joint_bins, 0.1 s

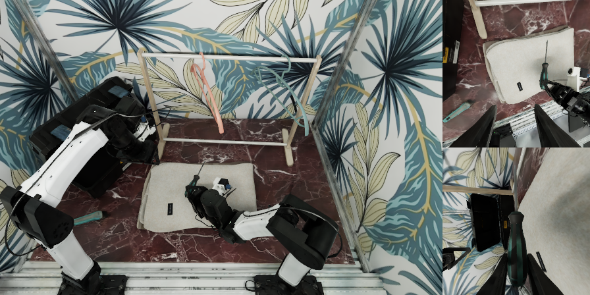R joints 54 91 30 41 13 90, 283 13 115, 72 61 -34, -21 -27 -94, 27. L joints -23 99 108 -83 9 -12, 323 141 241, 17 -25 -95, -24 -95 20, 58. Camera -144 -86 884, 63 -1 -77, 0 -100 1

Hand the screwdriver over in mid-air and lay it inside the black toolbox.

132 139 133 141 129 128 0 131 128 126 130 136 129 166
